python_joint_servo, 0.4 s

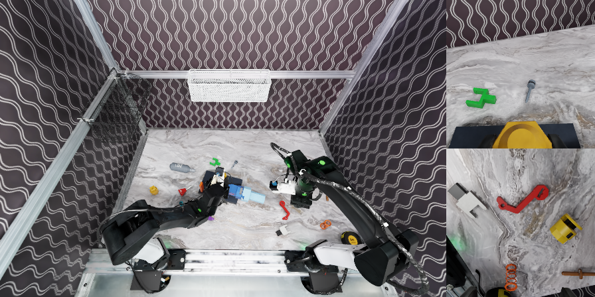R joints 23 75 72 -86 8 -52, 196 -244 188, 5 -11 -99, 96 -26 8, 58. L joints -52 85 30 34 -33 -13, 312 56 146, 92 -26 -30, -27 -96 1, 38. Camera -104 45 890, 62 1 -79, 1 -100 0
right.servo_j([0.405, 1.316, 1.256, -1.507, 0.138, -0.907])
right.gripper.move(0.058)
left.servo_j([-0.903, 1.489, 0.529, 0.586, -0.582, -0.234])
left.gripper.move(0.038)

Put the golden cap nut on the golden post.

right.gripper.move(0.060)
left.servo_j([-0.909, 1.479, 0.550, 0.538, -0.598, -0.254])
left.gripper.move(0.062)
